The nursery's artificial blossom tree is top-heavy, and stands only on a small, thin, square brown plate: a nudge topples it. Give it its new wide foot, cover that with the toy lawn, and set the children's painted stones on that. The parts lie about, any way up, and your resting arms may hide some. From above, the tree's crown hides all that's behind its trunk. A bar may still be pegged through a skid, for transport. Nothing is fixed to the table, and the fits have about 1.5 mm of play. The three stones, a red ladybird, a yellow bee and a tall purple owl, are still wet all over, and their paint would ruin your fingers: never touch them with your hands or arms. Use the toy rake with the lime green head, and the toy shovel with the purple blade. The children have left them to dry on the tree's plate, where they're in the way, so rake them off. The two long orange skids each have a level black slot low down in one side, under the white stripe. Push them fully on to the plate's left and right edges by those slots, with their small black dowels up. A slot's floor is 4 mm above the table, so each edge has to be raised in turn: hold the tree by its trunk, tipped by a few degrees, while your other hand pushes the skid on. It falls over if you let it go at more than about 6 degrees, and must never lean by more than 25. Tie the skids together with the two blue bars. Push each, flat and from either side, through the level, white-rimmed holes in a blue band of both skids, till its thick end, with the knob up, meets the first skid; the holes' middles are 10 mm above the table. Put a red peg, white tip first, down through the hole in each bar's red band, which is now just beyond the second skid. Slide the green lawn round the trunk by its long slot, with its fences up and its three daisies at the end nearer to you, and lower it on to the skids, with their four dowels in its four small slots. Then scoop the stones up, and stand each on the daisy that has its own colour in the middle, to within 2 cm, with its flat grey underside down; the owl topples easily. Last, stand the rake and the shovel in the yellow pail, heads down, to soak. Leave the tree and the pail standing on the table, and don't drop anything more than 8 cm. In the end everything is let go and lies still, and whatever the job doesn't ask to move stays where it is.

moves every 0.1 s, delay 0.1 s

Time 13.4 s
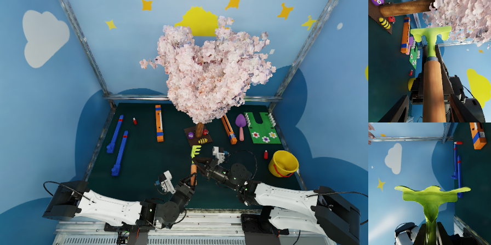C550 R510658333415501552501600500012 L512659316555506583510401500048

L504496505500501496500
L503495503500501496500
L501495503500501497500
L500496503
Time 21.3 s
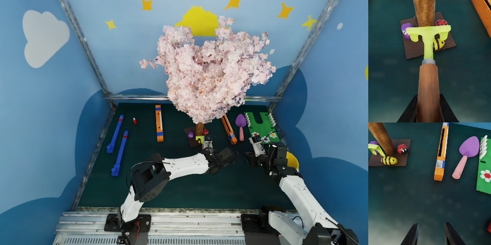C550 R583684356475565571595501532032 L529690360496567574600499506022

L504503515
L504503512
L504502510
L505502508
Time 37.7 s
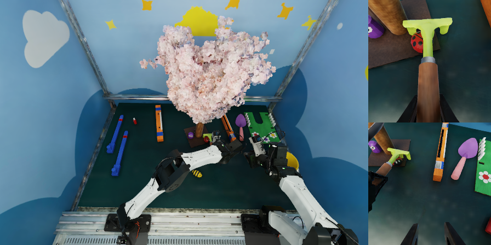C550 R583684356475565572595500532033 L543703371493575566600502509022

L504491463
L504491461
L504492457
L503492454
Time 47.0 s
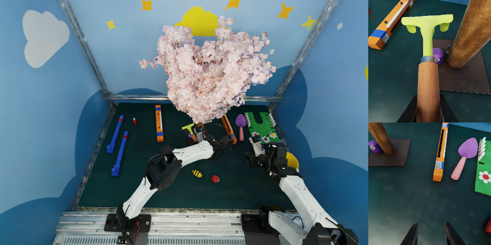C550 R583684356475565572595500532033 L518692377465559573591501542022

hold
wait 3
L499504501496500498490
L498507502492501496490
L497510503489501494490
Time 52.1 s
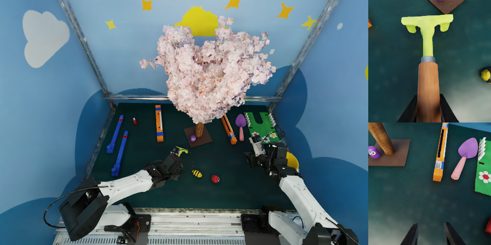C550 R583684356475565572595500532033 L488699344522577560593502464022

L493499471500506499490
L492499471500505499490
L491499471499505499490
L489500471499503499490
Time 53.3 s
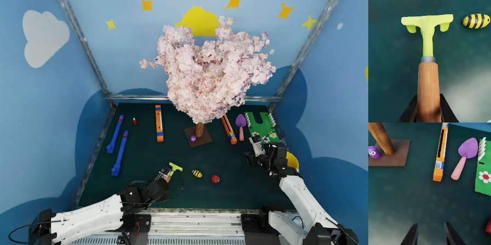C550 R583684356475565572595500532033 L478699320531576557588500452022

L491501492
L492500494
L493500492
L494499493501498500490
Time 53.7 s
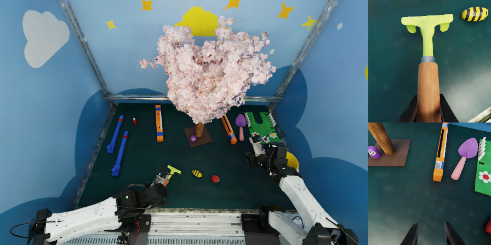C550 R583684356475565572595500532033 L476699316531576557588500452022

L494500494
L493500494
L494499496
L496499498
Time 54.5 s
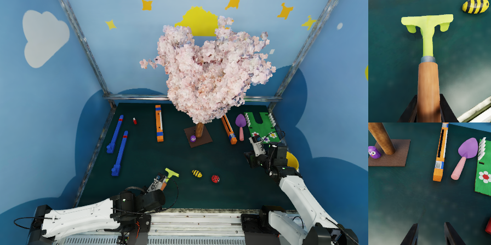C550 R583684356475565572595500532033 L473699313530577557588501452022

L501498502
L501498501
hold
hold
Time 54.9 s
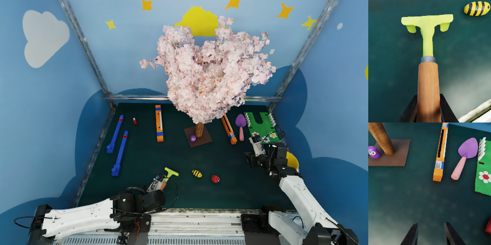C550 R583684356475565572595500532033 L473699313530576558588501453022

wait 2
L503493505
L505487509
L507474509
L510463507499503498490
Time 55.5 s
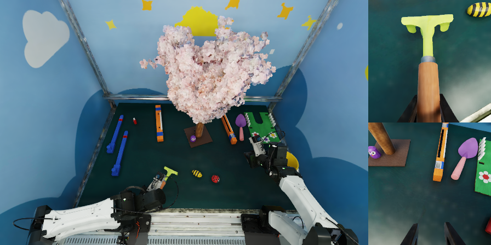C550 R583684356475565572595500532033 L473698315527576559589502455022

L509458502499504498490
L504462499498504499490
L500478496497504502490
L498491496497503502490
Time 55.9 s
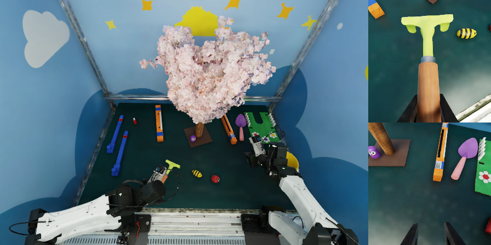C550 R583684356475565572595500532033 L475684317531574560589499455022

L498500496497503503490
L499500496497502502490
L501499497498502501490
L502498498
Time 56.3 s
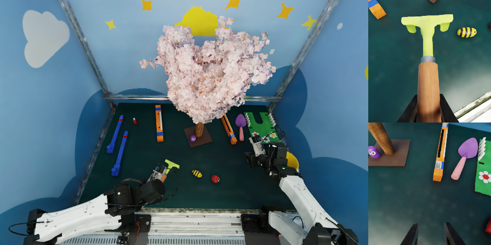C550 R583684356475565572595500532033 L474684317530575559589501454022

L502497498
L502497499
L501498500
hold
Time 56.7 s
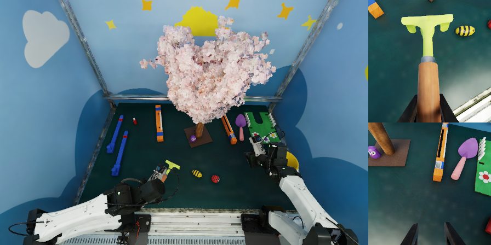C550 R583684356475565572595500532033 L475683316530576558588501453022

hold
hold
hold
L506488508500496499490
L511477516499492499490
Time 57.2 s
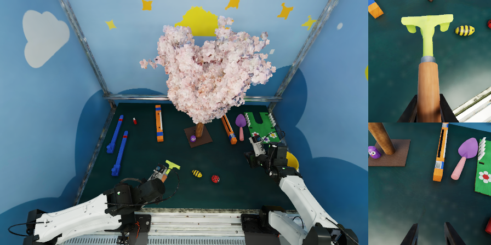C550 R583684356475565572595500532033 L475683316530576558588501453022

L519461528499486499490
L523454534498482499490
L525457540498478499490
L524464543498475499490
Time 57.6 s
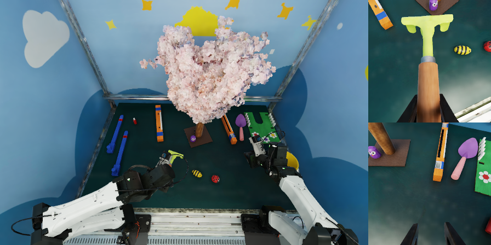C550 R583684356475565572595500532033 L483670325523577559593500464022

L519481541498474500490
L515491538499474501490
L507497528500479501490
L507503528500479501490
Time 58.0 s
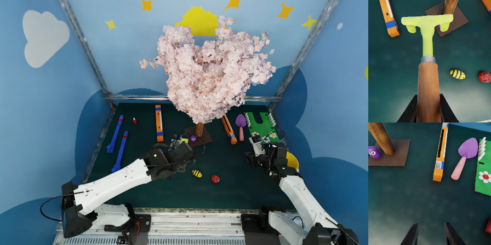C550 R583684356475565572595500532033 L493663339509580560599499486022

L508507530500478501490
L507506525501481501490
L507514525501482502490
L507518525501481502490
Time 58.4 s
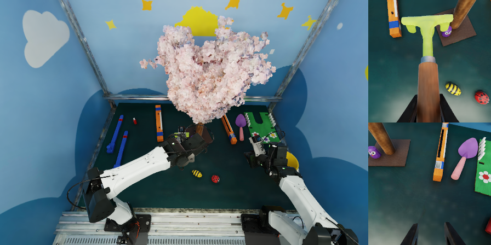C550 R583684356475565572595500532033 L499665347499581559600499503022

L510521531501479501490
L510529530501480502490
L507533526501482502490
L506534523502483501490
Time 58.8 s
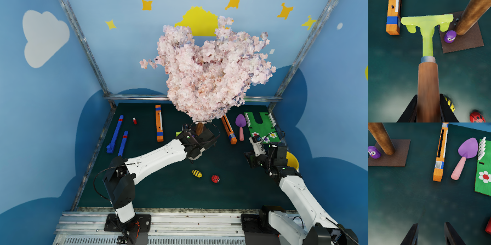C550 R583684356475565572595500532033 L505673356489582556598500519022

L504523518503486501490
L505524519503487501490
L506526520503487501490
L506532522503486501490
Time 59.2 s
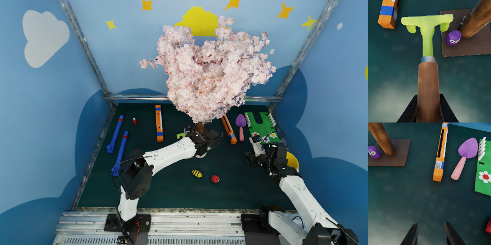C550 R583684356475565572595500532033 L509682361483583553595500531022

L501526516502488502490
L502523513502490502490
L504517513503492502490
L503513511503493502490
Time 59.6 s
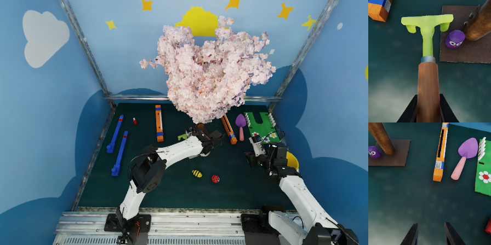C550 R583684356475565572595500532033 L512691366479583551592499539022

L502515509502494504490
L501513507502496504490
L502511507502496504490
L498508504501497505490
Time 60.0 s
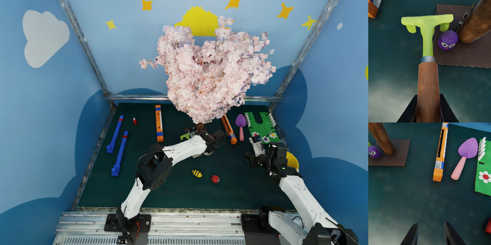C550 R583684356475565572595500532033 L516695369479583551591498542022

L498508503501497505490
L496508501501498506490
L496509501501498506490
L497510501500498506490
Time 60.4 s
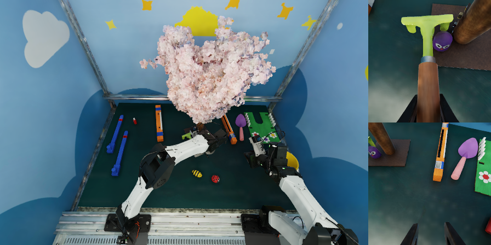C550 R583684356475565572595500532033 L518696371479583552590496543022

L498510502500498506490
L497509500500498506490
L494508498500498506490
L491507496500498506490
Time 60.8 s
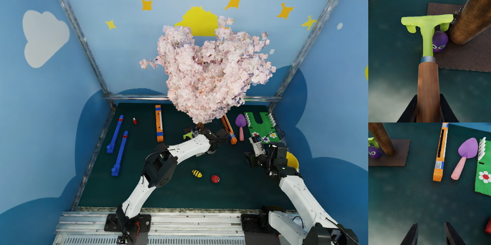C550 R583684356475565572595500532033 L520697373479583552590496543022

L491506497500498506490
L491506497501498506490
L491506497501498506490
L492506497500499505490
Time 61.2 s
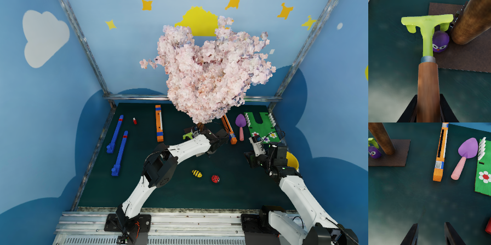C550 R583684356475565572595500532033 L520697373478583552590497544022

L493506498500499504490
L495505498499499503490
L496504498
L498503498
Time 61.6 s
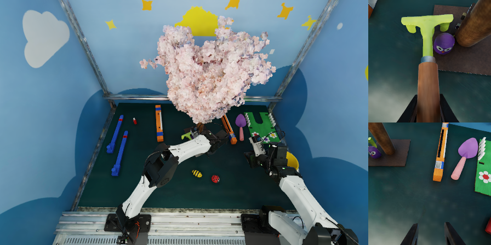C550 R583684356475565572595500532033 L518698373474581552589500545022

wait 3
L503501500501501500490
L505503501503501501490
L507504501504501501490
L509505502505501501490
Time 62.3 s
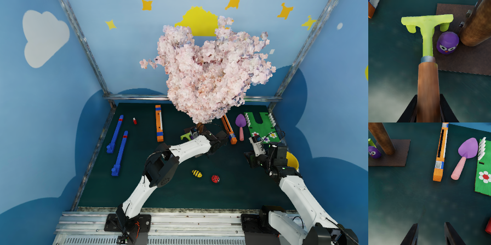C550 R583684356475565572595500532033 L517699372472581552589502545022

L511506502505500501490
L511506503506500501490
L510503503505500500490
L509498504504500498490
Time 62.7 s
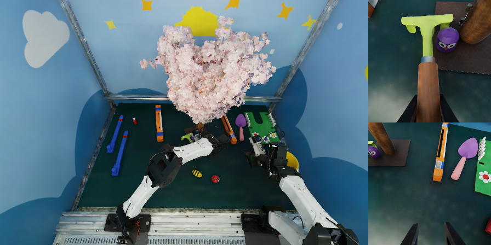C550 R583684356475565572595500532033 L518702372469578554589504545022

L511495500503500497490
L513495496503500497490
L515495492503501497490
L516495488502501498490
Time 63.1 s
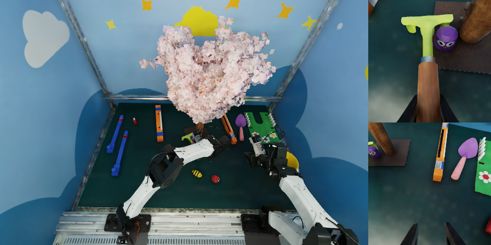C550 R583684356475565572595500532033 L519702371469577555589503546022

L515496488
L514496488
L513496489
L513496489
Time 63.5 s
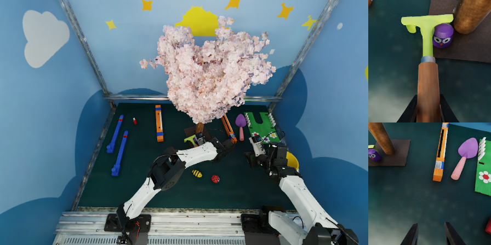C550 R583684356475565572595500532033 L523702367470577556589502545022

L513496488
L513496487
L512497486
L511497486
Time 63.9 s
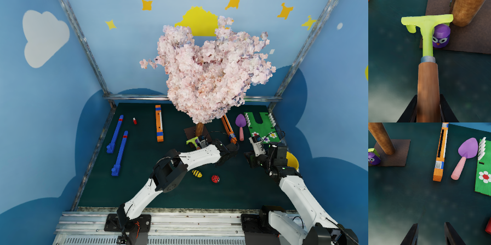C550 R583684356475565572595500532033 L526702364470577557589501545022

L511498486
L510498486
L510498486
L509498485500502499490
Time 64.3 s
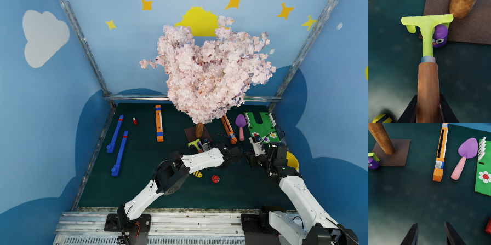C550 R583684356475565572595500532033 L528702360470577557589501545022

L505498487500506499490
L500498488500509499490
L497495489500513498490
L498492489498515496490
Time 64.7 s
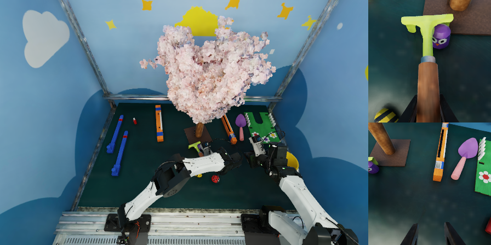C550 R583684356475565572595500532033 L527704356470574560591504541022

L502492490498516495490
L506492491498518494490
L507492491497518494490
L508490492498519493490
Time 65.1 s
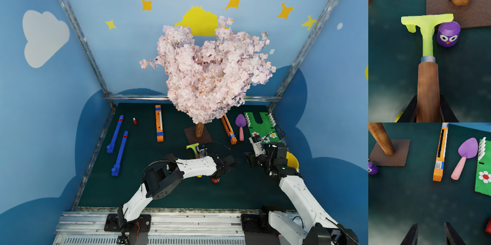C550 R583684356475565572595500532033 L522704353476574563595506529022

L509491492498519493490
L508491493498520493490
L508491494498520493490
L508492495497520493490
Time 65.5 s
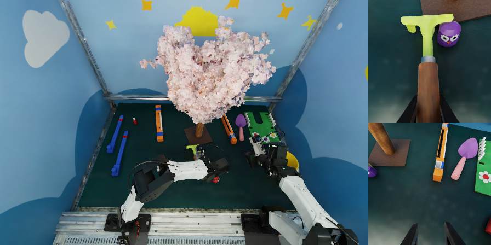C550 R583684356475565572595500532033 L519704351486575565599506514022

L508492495497520493490
L508492495497520493490
L506492496498520494490
L505493496498520494490
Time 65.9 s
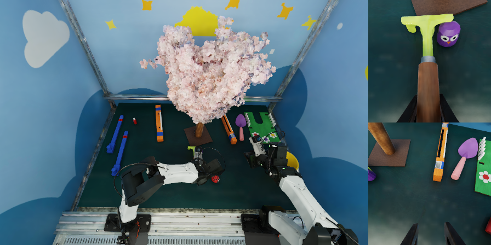C550 R583684356475565572595500532033 L516704349497575566600506499022

L505493495498520494490
L504492495498521494490
L504492495497521495490
L503493495497521495490
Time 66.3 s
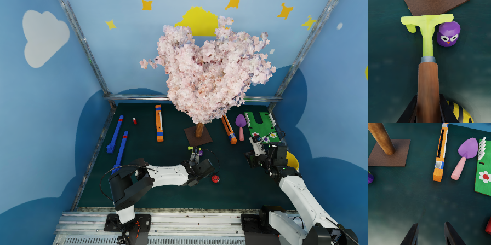C550 R583684356475565572595500532033 L512704348506576565599505484022

L503494494498521495490
L502494492498522495490
L501494491498522496490
L500494491498523496490
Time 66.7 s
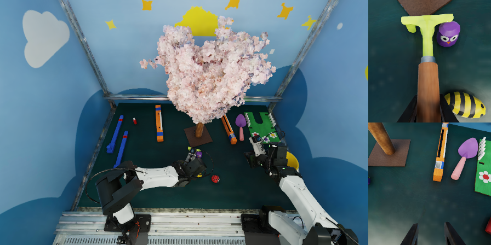C550 R583684356475565572595500532033 L508704347516577562595505470022

L499494490498523496490
L497494489498523496490
L496494487499523496490
L495495486499523496490
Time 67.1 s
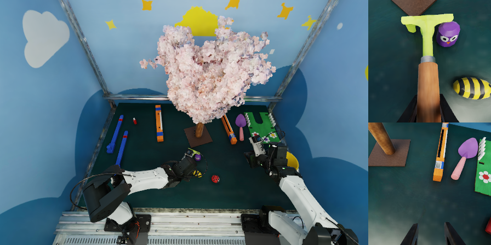C550 R583684356475565572595500532033 L503703345525577558589504455022

L492495484499523496490
L491494483499523496490
L489495481499522497490
L488494479500521497490
